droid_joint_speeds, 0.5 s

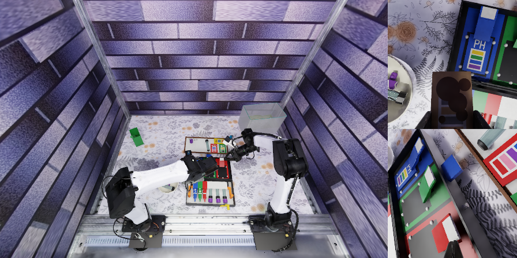R joints 9 114 70 -44 -50 -38, 328 -128 53, -8 75 -65, 71 -42 -57, 0. L joints -62 88 68 -65 -21 -71, 188 83 127, 38 9 -92, 18 -98 -3, 43. Camera -143 68 886, 65 0 -76, 0 -100 0

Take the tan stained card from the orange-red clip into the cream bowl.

[0.07, -0.17, -0.19, 0.33, 0.26, 0.41, 1.00, 0.23, -0.34, -0.28, -0.06, 0.08, 0.08, 0.66]
